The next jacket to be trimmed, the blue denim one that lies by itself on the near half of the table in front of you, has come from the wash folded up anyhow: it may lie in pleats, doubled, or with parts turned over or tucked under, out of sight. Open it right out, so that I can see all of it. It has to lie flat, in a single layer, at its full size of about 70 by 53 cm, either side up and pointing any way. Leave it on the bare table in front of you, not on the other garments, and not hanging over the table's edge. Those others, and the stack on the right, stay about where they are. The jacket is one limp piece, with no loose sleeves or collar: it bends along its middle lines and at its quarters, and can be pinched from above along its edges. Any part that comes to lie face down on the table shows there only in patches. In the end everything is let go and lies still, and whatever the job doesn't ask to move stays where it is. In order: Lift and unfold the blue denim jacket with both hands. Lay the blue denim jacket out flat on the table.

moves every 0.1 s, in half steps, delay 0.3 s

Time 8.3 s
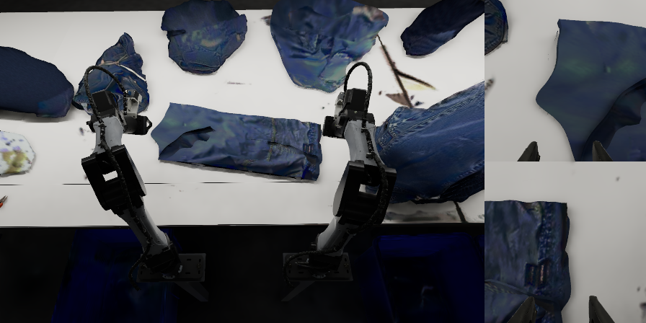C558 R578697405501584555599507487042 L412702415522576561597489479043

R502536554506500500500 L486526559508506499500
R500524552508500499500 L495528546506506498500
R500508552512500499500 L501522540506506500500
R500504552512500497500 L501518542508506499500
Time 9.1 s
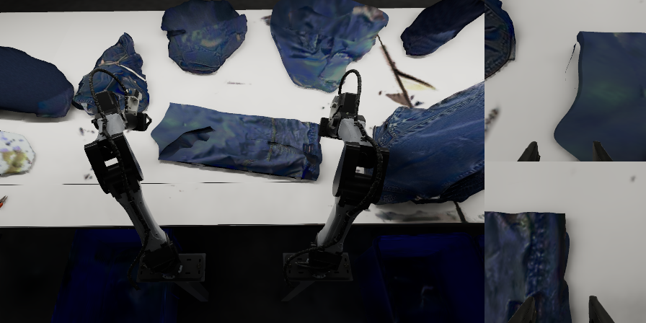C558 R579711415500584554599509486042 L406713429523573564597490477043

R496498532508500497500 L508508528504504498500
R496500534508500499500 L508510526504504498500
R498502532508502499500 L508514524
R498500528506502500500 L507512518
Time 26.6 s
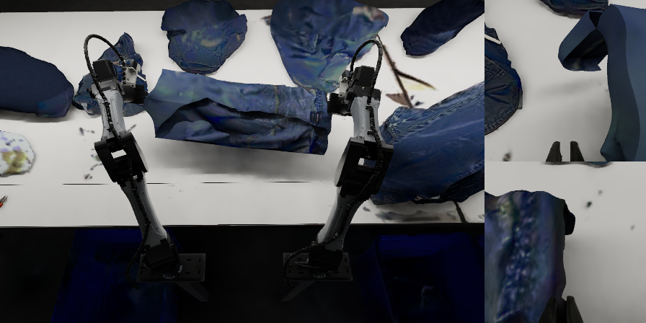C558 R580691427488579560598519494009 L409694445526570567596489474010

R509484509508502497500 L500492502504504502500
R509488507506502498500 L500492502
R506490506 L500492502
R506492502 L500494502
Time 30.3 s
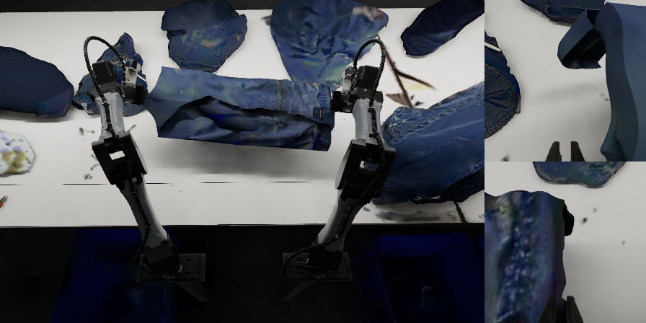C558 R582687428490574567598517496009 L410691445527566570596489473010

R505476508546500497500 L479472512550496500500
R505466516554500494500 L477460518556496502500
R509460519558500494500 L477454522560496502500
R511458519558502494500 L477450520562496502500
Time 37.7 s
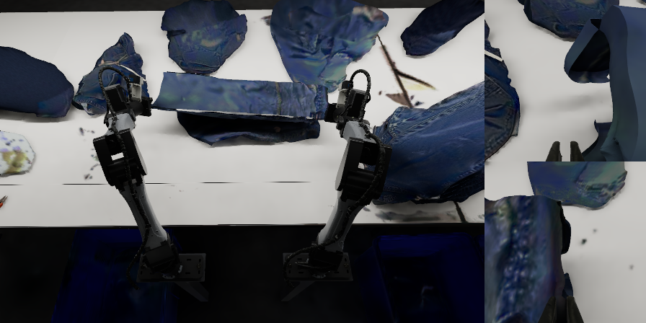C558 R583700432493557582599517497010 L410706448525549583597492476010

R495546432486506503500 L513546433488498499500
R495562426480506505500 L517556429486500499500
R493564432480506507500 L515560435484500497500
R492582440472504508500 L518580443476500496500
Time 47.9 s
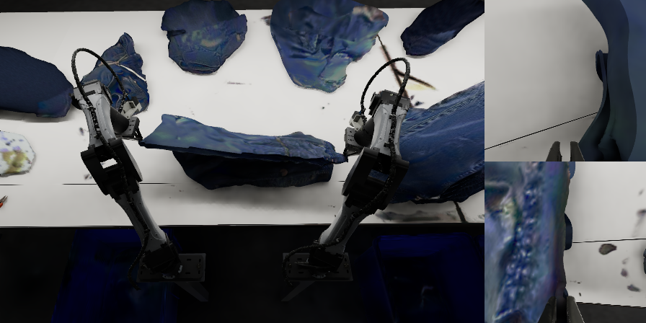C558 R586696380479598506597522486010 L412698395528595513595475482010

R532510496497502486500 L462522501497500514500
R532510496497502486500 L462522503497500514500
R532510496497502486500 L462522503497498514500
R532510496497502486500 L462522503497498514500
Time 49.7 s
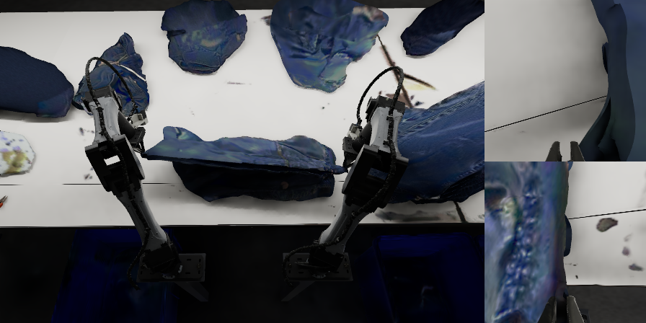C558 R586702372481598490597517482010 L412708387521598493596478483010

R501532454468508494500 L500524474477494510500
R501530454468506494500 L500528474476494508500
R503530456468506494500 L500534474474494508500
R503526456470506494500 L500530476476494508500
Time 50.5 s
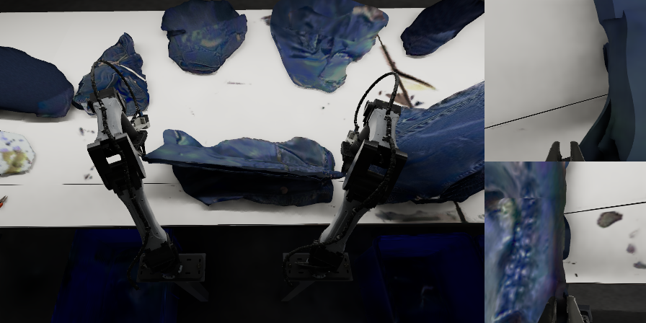C558 R586708370480596481596516479010 L412712386518597486597480483010

R501510460475504494500 L500514478482494507500
R501508462477504494500 L501512480484494505500
R502506468482504495500 L501510484488496505500
R500504476486502497500 L499508486492496503500
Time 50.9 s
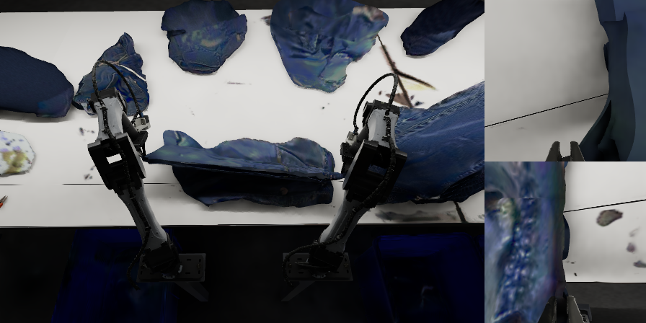C558 R586709369481596479597515478010 L412712385517597485597481484010

R501502484490502499500 L499506490494498502500
R501502490494502498500 L499504492
R500502496 L498502494
L498502496
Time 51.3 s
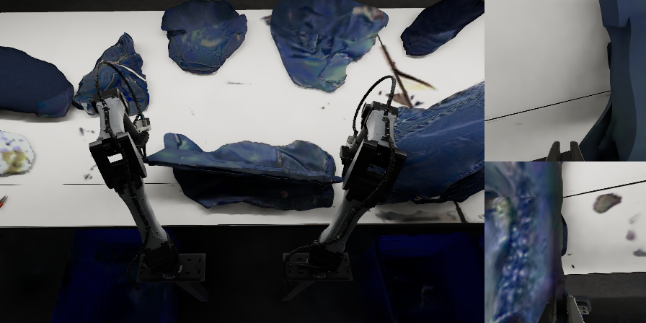C558 R586709365482595473597511477010 L412713384515597481597482486010

hold
hold
hold
hold
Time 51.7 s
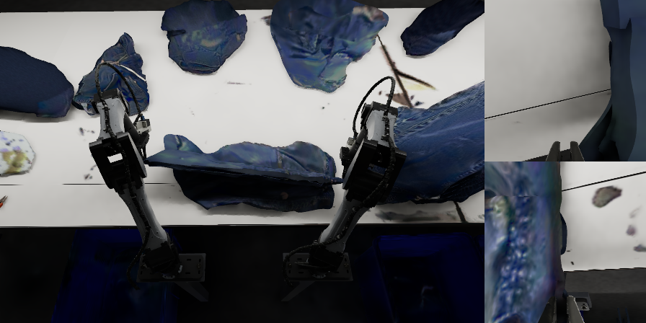C558 R586709364483594471596510476010 L412713383515597480597482487010

hold
R501498514504500500500 L499498512504500500500
R502498526508500499500 L498496524506500500500
R502494550516500499500 L497494546514500499500
R501490574524500498500 L497490570522500498500
R503488596532500498500 L498486586530500498500
R502484608538500497500 L499484600536498497500
R504482612544502497500 L502482606538498495500
R504480612546502499500 L502480608542498493500
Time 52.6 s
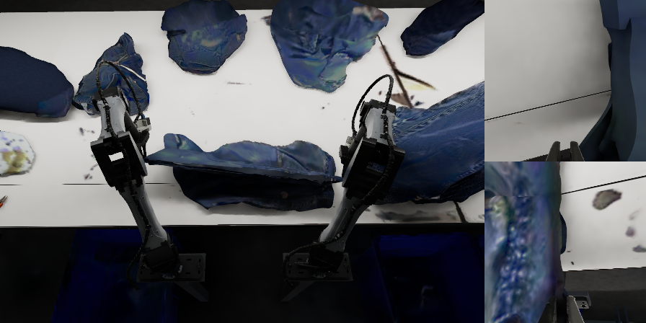C558 R586709367483594470597510477010 L412713385515597479597482486009

R504480610546502499500 L502480608542498493500
R504482612544502499500 L501480604542498493500
R504486612544502501500 L502484608544500493500
R504488612546502501500 L502488606543498491500
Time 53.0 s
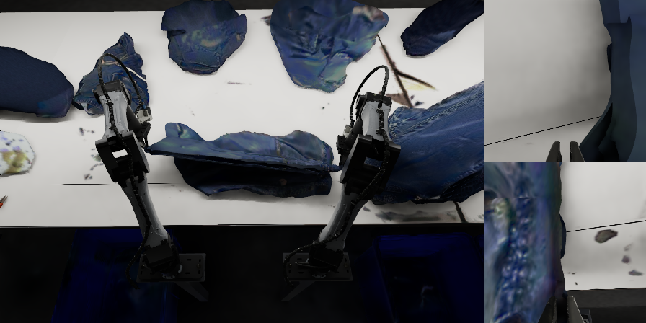C558 R586709377486597479597510478010 L412713396515598488597483485009

R504494610546502501500 L502492608545498491500
R504496612548500501500 L502496608545498491500
R504502616548500501500 L502502610546500493500
R504510618548500501500 L502506614548500493500
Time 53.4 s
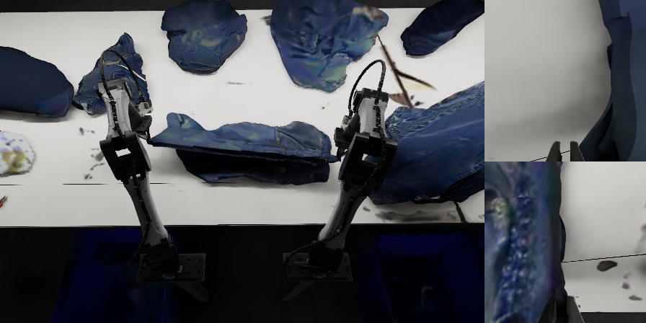C558 R585710388487599491597511479010 L412714407516599500597484483009

R504520618548500501500 L502512614548498493500
R504526618548500503500 L500518612548498493500
R502534608548502503500 L499526604548498493500
R501538598548502503500 L499530594547498491500
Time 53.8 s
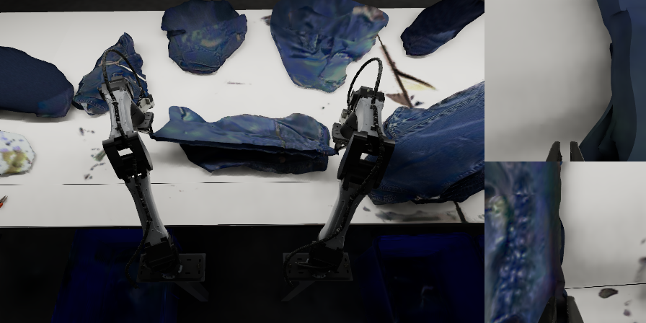C558 R586712397489599503598511481010 L412717417518598511597485481009

R500538588548502503500 L496526586550498492500
R496528584550500504500 L492516581552498496500
R494520579552500504500 L491504573554498496500
R493516573553500506500 L488502563552498496500
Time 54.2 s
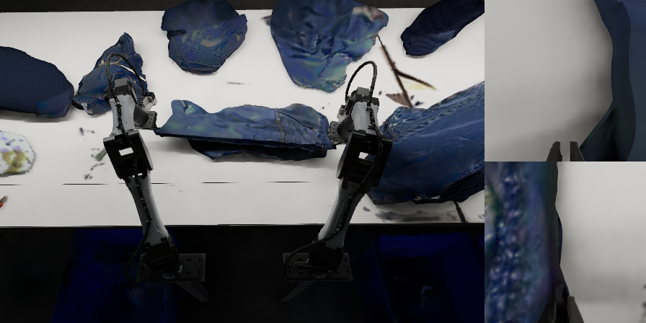C558 R587719406492598517598511483010 L413725426521595524596484479009

R492502561545500507500 L488490551542498495500
R490498555541498509500 L487488541540498495500
R489494547541498509500 L486486531536496495500
R489494541539496507500 L485486521534496496500
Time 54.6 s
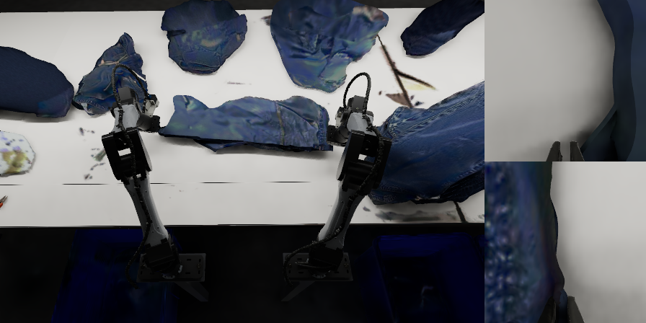C558 R587726412495594533598511485010 L414731432522589541596487476009

R489492541535496510500 L483482521528498496500
R489496541533494510500 L483484521528498496500
R489502539533494512500 L483486519528498498500
R488506533533494510500 L483490517530498500500
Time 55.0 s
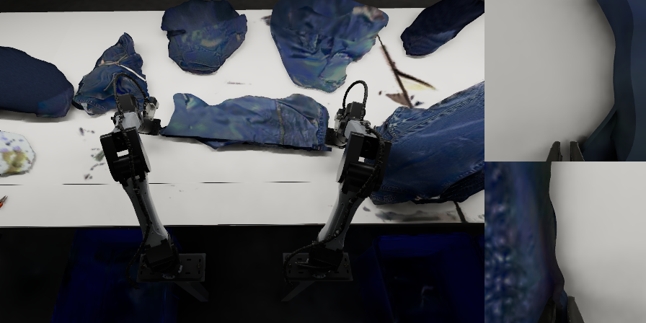C558 R587728413496590543598511486010 L414733434523583551596488475009

R488512529531494512500 L483492517530498500500
R488512523523494512500 L483488519526500502500
R487510519517494513500 L483484519520500505500
R489512511511494513500 L483482519517502507500
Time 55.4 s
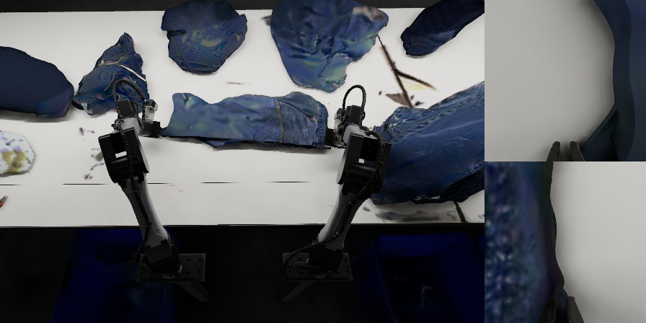C558 R587728416497585552599511488010 L414735434525578557596487476009

R489512509507494514500 L483482519517502509500
R488512507507494514500 L483482519515502509500
R486512507505494514500 L483482517515502509500
R486512505505494514500 L483480517515502509500
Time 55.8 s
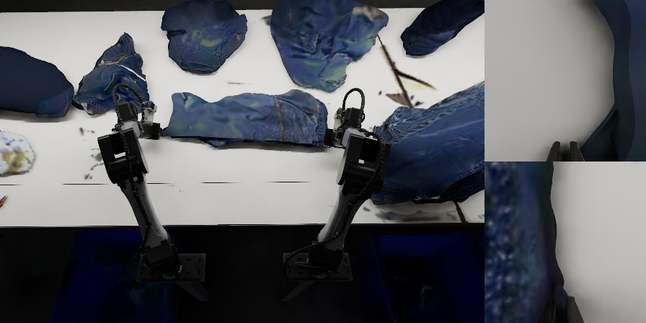C558 R587728418498582557599511489010 L414735434526576560596485477009

R488512505505494514500 L483480517515502509500
R486498497503494514500 L482466507513502509500
R485482491501494514500 L482452497511502509500
R484458467499494514500 L480428473507500510500
R484432445495494514500 L480406449505500510500
R484424423497494514500 L483402429507502508500
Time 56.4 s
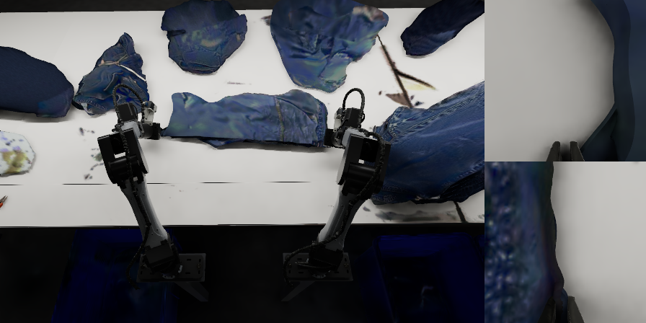C558 R587728418498582558599511489010 L414735434526575560596486477009

R487414425507492514500 L487400427510502503500
R490414447517492511500 L490408445516504501500
R493400456527492508500 L492396450524504498500
R493384462537492507500 L495380452532504498500
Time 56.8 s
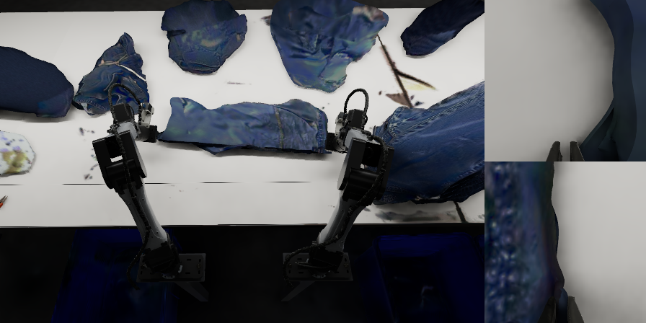C558 R586726407496587549598512487010 L412730424522579557597489478009

R494362472546492505500 L495354462542504497500
R495342490554490504500 L497332480550506496500
R497366518550490502500 L498356506548506497500
R498368528550490502500 L499360516548506495500
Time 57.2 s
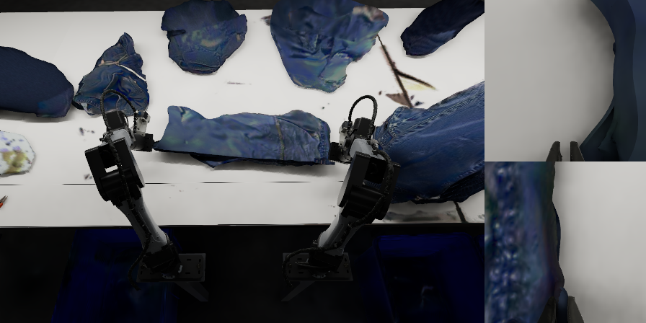C558 R585720392495588547598513487010 L412724410521581555597489480010

R498368530552490500500 L499360518550506494500
R498352528560490500500 L499344520556508494500
R498362532556490498500 L500354524554508496500
R499354536560490498500 L500344528558508498500
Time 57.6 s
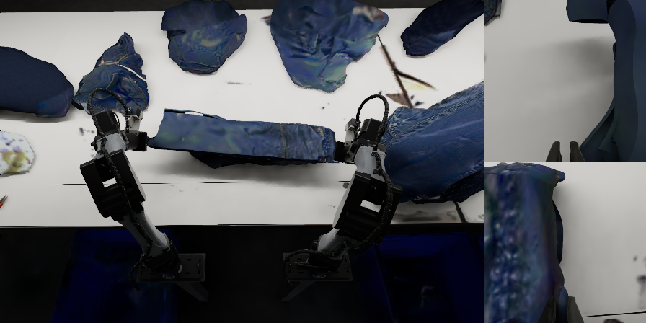C558 R585708388494583555598515488010 L411712406521575563597491479010

R499352538564490497500 L500342526562506498500
R499338538572490495500 L497334520566506497500
R499352538566490495500 L497350520560506498500
R497346540570490493500 L498342522564506499500
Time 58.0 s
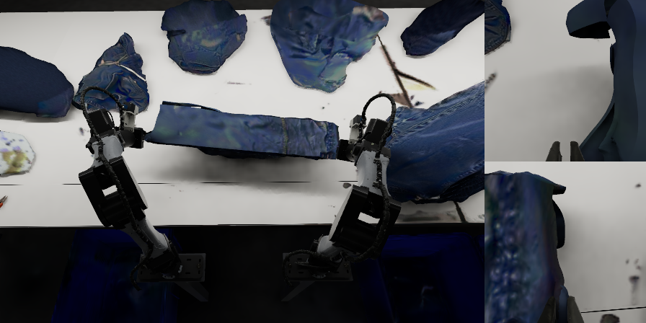C558 R585699387495577564598516489010 L412702406522567571597491478010

R499344538574490493500 L497340520568506499500
R498338532578490492500 L497336514572506499500
R498352530568490491500 L499352512562508500500
R498340530573488489500 L499340510564508501500
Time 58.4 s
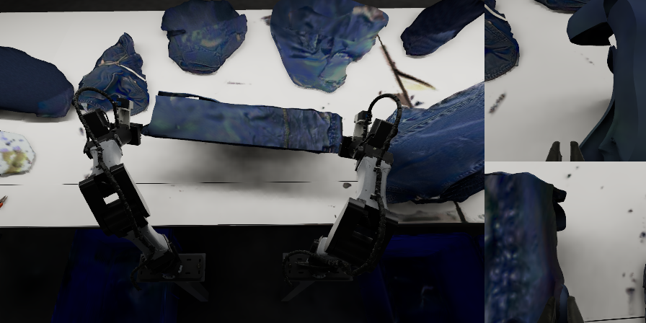C558 R585691387495568573598517491010 L411693407523557579597493477010

R500356530563488489500 L499358508554508502500
R500350522567490489500 L498354502558506502500
R499338518573490487500 L498346498562506504500
R499350516567490487500 L498360496556506504500
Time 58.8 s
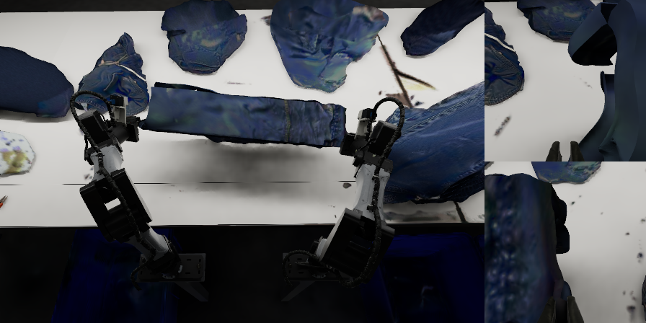C558 R585683388496555583598518493010 L411683408524540588597495477010

R497338512571490485500 L497350492560506504500
R499354512561490486500 L497366490550504504500
R496346506565490485500 L497360486555504506500
R498360504557492486500 L497376484547504507500
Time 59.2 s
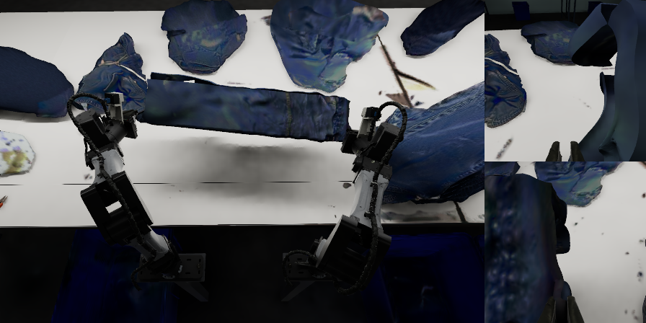C558 R585677389496544590598518496010 L412677409524528593597496476010

R498372502551492486500 L497390484539502507500
R498384500545492487500 L497404482531502508500
R498394498541492487500 L497414482527502508500
R498398496539494487500 L497420482525502508500
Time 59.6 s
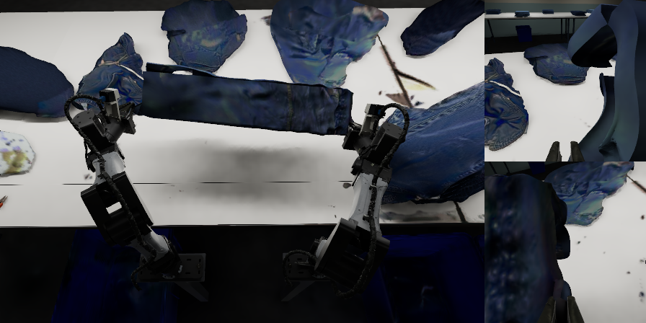C558 R585670390495532595598518499010 L411668410525514596597498475010

R498400496537494485500 L497424482525502508500
R498406498535494485500 L497432484523502508500
R500424502529496486500 L499450490517502507500
R500444506521496488500 L500474498508502505500
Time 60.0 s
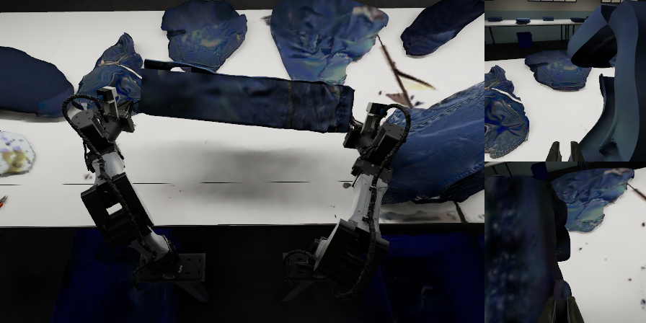C558 R585667390495527596598518500010 L411664410525510596597499475010

R503458508517498489500 L500490502504502506500
R502466506513498489500 L500496504
R502472506509500491500 L500498502
R502482504506500494500 L502500504
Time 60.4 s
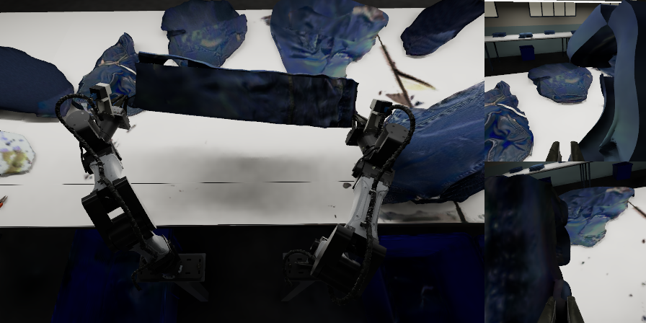C558 R585660389494519598599517503010 L411657408525502597597502475010

R502488504504500494500
R502494502
L500504502
L500506502
